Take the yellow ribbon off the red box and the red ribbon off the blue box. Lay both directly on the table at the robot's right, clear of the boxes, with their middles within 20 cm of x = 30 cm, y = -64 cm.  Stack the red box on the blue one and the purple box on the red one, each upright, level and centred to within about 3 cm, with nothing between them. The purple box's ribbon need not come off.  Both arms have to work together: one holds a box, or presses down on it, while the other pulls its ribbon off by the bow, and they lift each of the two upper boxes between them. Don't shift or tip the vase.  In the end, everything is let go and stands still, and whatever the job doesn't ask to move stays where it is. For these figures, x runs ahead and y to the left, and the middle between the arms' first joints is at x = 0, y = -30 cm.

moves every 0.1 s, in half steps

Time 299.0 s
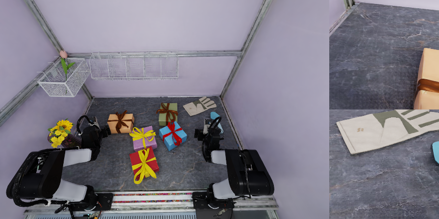C550 R563686365503540591600496498088 L394682364471537588595504530088

R491494494496500501460 L510494500498502498460
R481488487492500500460 L518486501497504496460
R456468472482500501472 L545466502493510493460
R431448460472502501492 L569440507492516487460
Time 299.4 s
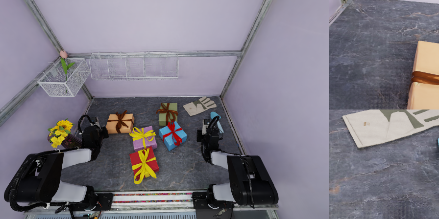C550 R558684362501545589600496501043 L397681363474540588596504527029

R408438444460504502500 L598420504486524480461
R401446429447508502500 L615422493477528476481
R401474407435512498500 L626450464464536470500
R406494391426516496500 L629472441453542466500
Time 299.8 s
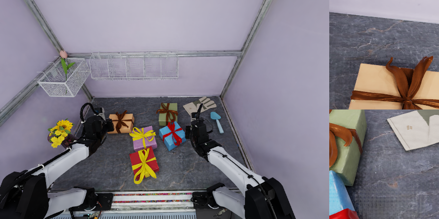C550 R535669356494559581600500507041 L416664365493545589599494511000

R411504382425518492500 L618502415446544463500
R415504384427518489500 L613514397444548462500
R415508384431518489500 L602528383446550461500
R417506383433518488500 L596530374448552459500
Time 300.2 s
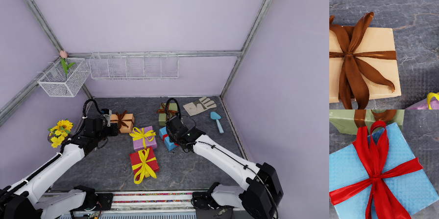C550 R513667341494582558600502507041 L432665352522563574597477491000

R413504384437518489500 L588530372449554459500
R409504385439518491500 L585532368453556456500
R409508387441516491500 L578536371455554458500
R410512391444514492500 L572538373456554459500
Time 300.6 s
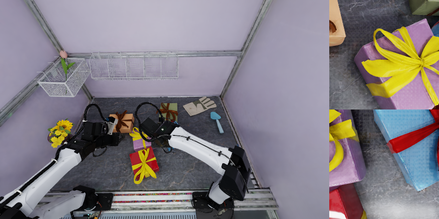C550 R493667327497594534600502504041 L444670335551570550586455476000

R422514399448512492500 L562530387460550463500
R429514405452510493500 L558520399465546464500
R444512417458508492500 L553514413469542467500
R451512424462506493500 L547512424472538471500
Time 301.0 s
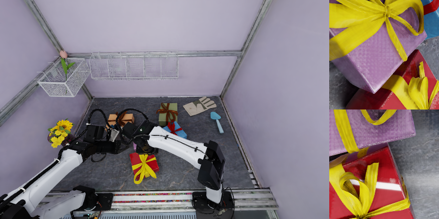C550 R477670316497599514600503502041 L451674322569567527572438468000

R465510435468506492500 L541508435475532474500
R473508444474504491500 L536504444479528477500
R486504458480504492500 L526500456485522483500
R496502466484504491500 L522498463487518486500
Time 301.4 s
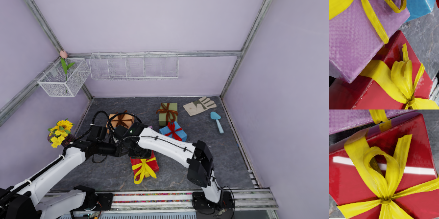C550 R470672310497600503600503500041 L455674317577562515563430467000

R506500477488502492500 L515498471490512490500
R511498482492502491500 L512498475490510492500
R512500486494500491500 L508498478493508493500
R512500488494500491500 L506500480493506495500
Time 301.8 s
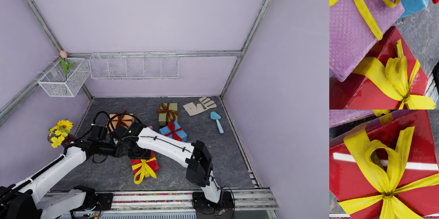C550 R470672309497600501600503499041 L456674316578561513561429466000

R510500488497500493500 L506498480493506495500
R510500488497500493500 L506498480493506495500
R510500488497500493500 L506498480493506495500
R510500488497500493500 L505498481493506495500
R510500488497500493500 L505498483493506495500
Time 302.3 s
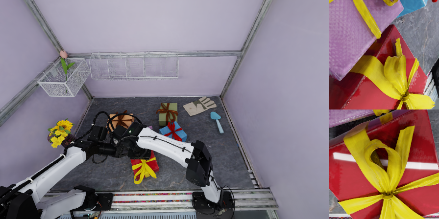C550 R470672309497600501600503499041 L456674315579561512561428466000

R510500488497500493500 L505500485495504497500
R510500490497500493500 L504500487495504497500
R507500495 L504500489495504497500
R506500497 L504498489
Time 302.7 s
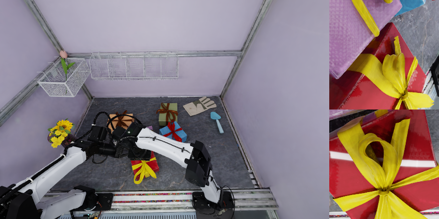C550 R471672308500600500600500499041 L456674315579561511560428466000

R504500499 L502500489
L502500489
L502500489
L502500489
L502500489
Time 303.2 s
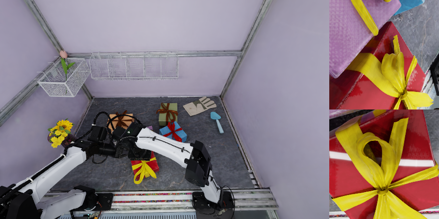C550 R471672308500600499600500499041 L457674315579560510560427466000

L502500491
L501500494
hold
hold
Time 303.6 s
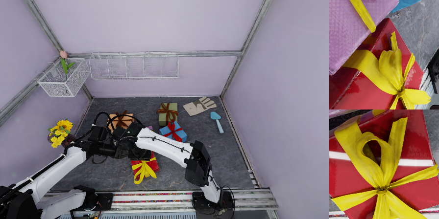C550 R471672307501600499600499499041 L457674314580560509559426466000

hold
hold
R500516498 L497514496500500500506
R497530496500502500500 L495526495
R497552494 L495540495
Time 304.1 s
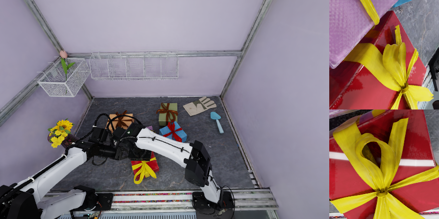C550 R471674307502600499600498498041 L456677312580560507559426468000

R495568493500506500500 L498544502
R493568495 L498544509506498499500
R489562498503504506500 L496542513508498500500
R492552500501502504500 L492536510505496505500
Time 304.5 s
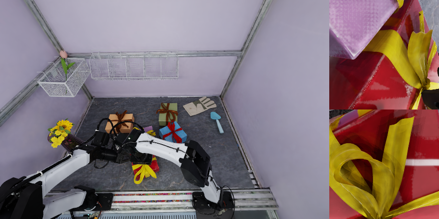C550 R473684306504600498600496496041 L456684310580559505557424469000

R496544499500500500500 L485538507501494514500
R500534498 L478540502497492519500
R501538496497500496500 L476544501496492521500
R503536495 L478542500496492521500
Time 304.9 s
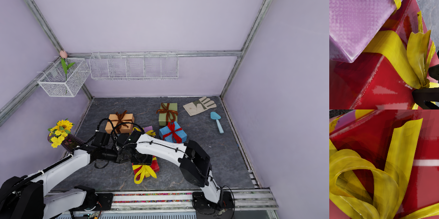C550 R473686306504600498600496496041 L457684310581558505556424468000

R503534495 L478542500496492521500
R503534495497500496495 L478542500496492521500
R503534495497500496495 L478542500496492521500
R503534495497500494493 L476542501496492521500
R505534495499500494493 L476542501496492521500
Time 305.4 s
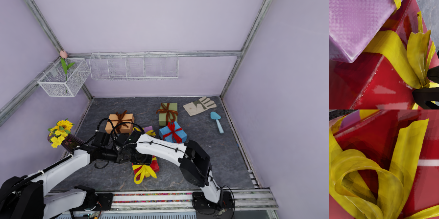C550 R472686306503600498600497496034 L457684310581558505556424468000

R505534495499500494493 L478542500496492521500
R507534497499500494493 L478542500496492521500
R509534496499500492493 L478542500496492521500
R511534496499500492493 L476542501496492521500
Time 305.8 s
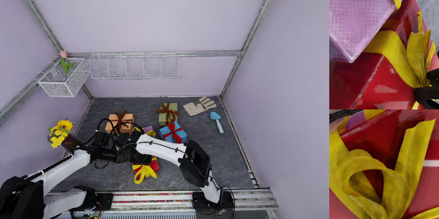C550 R471686306502600498600498496024 L457684310581558505556424468000

R511534496499500492493 L476542501496492521500
R511534496497500493493 L478542500496492521500
R513534495497500493493 L478542500496492521500
R513534493496500491493 L478542500496492521500
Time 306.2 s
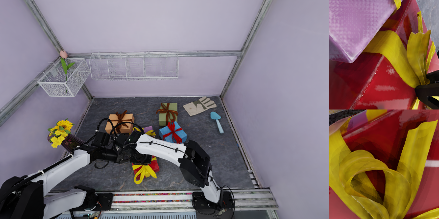C550 R471686307502600499600498496015 L457684310581558505556424468000

R513534495496500491494 L476542501496492521500
R513534493496500491495 L476542501496492521500
R513534493497500493495 L478542500496492521500
R511534494497500493495 L478542500496492521500
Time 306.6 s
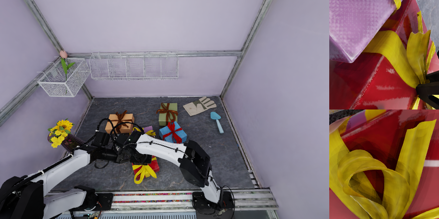C550 R471686306502600498600498496012 L457684310581558505556424468000

R511534496497500493495 L478542500496492521500
R509522496499500494506 L476542501496492521500
R507512497 L476542501496492521500
R504498499500500498500 L478542500496492521500
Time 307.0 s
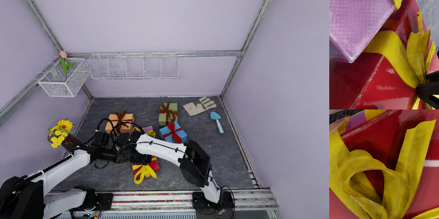C550 R471686306502600498600498496012 L457684310581558505556424468000

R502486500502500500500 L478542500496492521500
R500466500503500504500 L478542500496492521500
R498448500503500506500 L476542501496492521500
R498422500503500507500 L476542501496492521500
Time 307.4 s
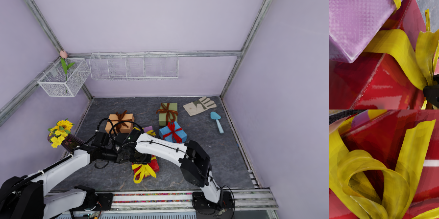C550 R470682307501600499600499496010 L457684310581558505556424468000

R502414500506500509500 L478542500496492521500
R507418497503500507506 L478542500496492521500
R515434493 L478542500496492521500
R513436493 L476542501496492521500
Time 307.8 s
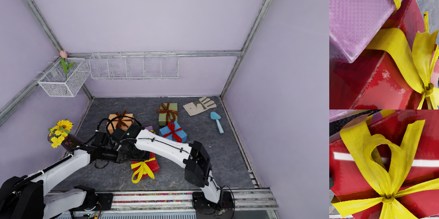C550 R469673307498600500600502496005 L457684310581558505556424468000

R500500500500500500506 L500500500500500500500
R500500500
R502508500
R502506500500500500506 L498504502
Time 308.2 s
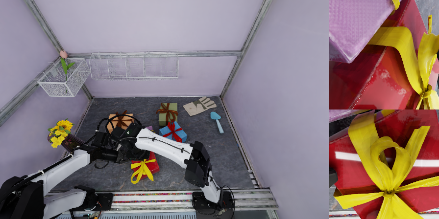C550 R469671307498600500600502496001 L457684310582558505556424468000

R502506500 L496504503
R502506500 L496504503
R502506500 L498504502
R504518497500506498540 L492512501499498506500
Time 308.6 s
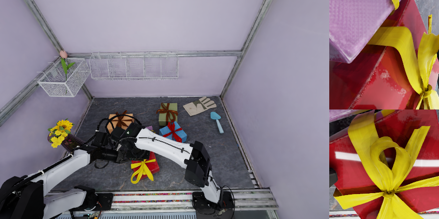C550 R469672307498600500600502496009 L457684310582558505556424468000

R505528495499510496540 L488518502498496511500
R505546493499518496523 L482528503497494517500
R503554493499520496500 L478536504496490521500
R499544494502518498500 L476538502496490521500
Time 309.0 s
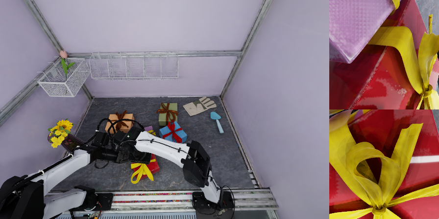C550 R471679306503600498599497489040 L457684310582558505556424468000

R494536499502512502500 L476538502496490521500
R490534502503508504500 L474540503496490523500
R494536501 L474542503494490523500
R494528501 L474542503494490523500
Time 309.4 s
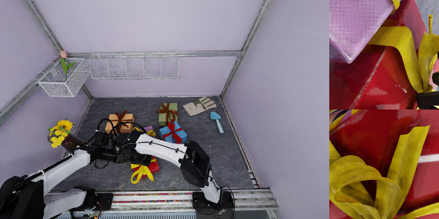C550 R471684306503600498599497485040 L457684310582558505556424468000

R496522501 L474542503494490523500
R498520500500500500500 L474542503496490523500
R502524498499500496500 L474542503496490523500
R504526497 L474542503494490523500
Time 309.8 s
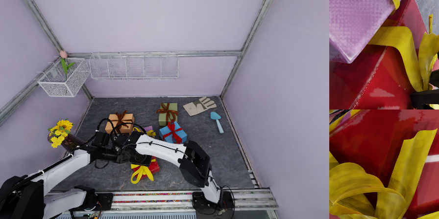C550 R471686306502600498599498485040 L457684310582558505556424468000

R504526497 L474542503494490523500
R506530497499500494500 L474542503494490523500
R507534495499500492500 L474542503494490523500
R507534495499500492500 L474542503496490523500
R507534497499500492500 L474542503496490523500
R507534497499500492495 L474542503494490523500
R507534497499500492495 L474542503496490523500
R507534495499500492493 L474542503494490523500
R511534496496500491493 L474542503494490523500
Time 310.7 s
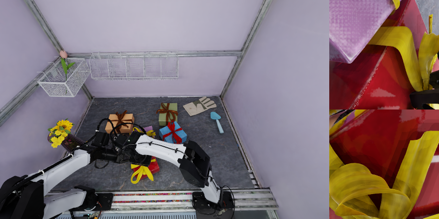C550 R470686306501600499599499485033 L457684310582558505556424468000

R511534496496500491493 L474542503496490523500
R513534493496500491493 L474542503496490523500
R515534493496500489493 L474542503496490523500
R515534493496500489493 L474542503494490523500
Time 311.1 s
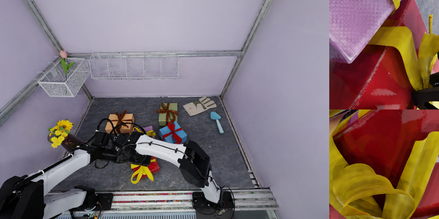C550 R470686306501600499599499485024 L457684310582558505556424468000

R515534493496500489493 L474542503494490523500
R515534493496500489493 L474542503494490523500
R517534493496500489493 L474542503494490523500
R517534493496500489493 L474542503494490523500
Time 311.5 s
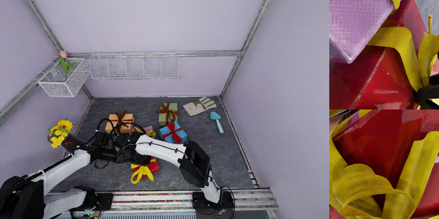C550 R470686306500600499599499485015 L457684310582558505556424468000

R517534493496500489494 L474542503496490523500
R517534493496500489494 L474542503496490523500
R517534493496500489495 L474542503494490523500
R517534493496500489495 L474542503494490523500
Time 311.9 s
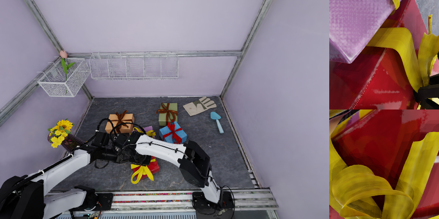C550 R470686306500600499599499485014 L457684310582558505556424468000

R517534493496500489506 L474542503494490523500
R517534493496500489500 L474542503496490523500
R517534493496500489500 L474542503496490523500
R517534493496500489500 L474542503496490523500
R517534493496500489500 L474542503496490523500
R517534493496500489500 L474542503494490523500
R517534493496500489500 L474542503494490523500
R517534493496500489500 L474542503496490523500
R515522493496500491500 L474542503496490523500
R511512496499500492500 L474542503494490523500
R509500496499500494500 L474542503494490523500
R506486497499500496500 L474542503496490523500
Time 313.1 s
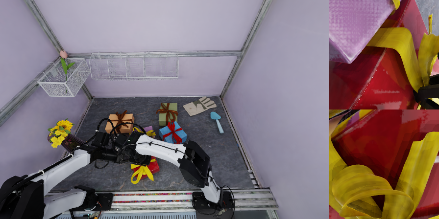C550 R470686306500600499599499485014 L457684310582558505556424468000

R506466499500500500500 L474542503494490523500
R504446499502500502500 L474542503494490523500
R502416500503500506500 L474542503496490523500
R502388500506500509500 L474542503496490523500
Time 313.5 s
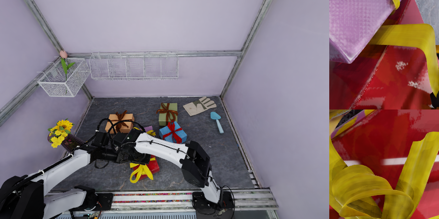C550 R469679307499600500599501485014 L457684310582558505556424468000

R506386499506500509500 L474542503494490523500
R513394495503500507500 L474542503494490523500
R519418492 L474542503494490523500
R519436492 L474542503496490523500
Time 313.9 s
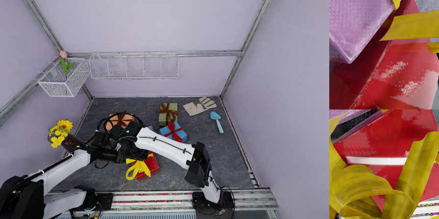C550 R468666307495600501599505485014 L457684310582558505556424468000

R517458493 L474542503496490523500
R515472495 L474542503494490523500
R511482496 L474542503494490523500
R508482499 L474542503494490523500
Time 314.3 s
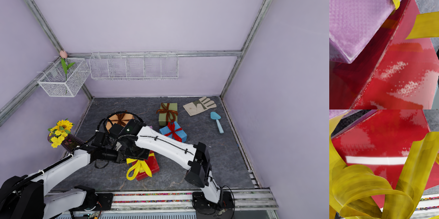C550 R469664306496600501599504485014 L457684310582558505556424468000

R504482499 L474542503494490523500
R504482499 L474542503494490523500
R502482500 L474542503496490523500
R502482500 L474542503496490523500
R502482500 L474542503494490523500
R502482500 L474542503494490523500
R502482500 L474542503494490523500
R502484500 L474542503494490523500
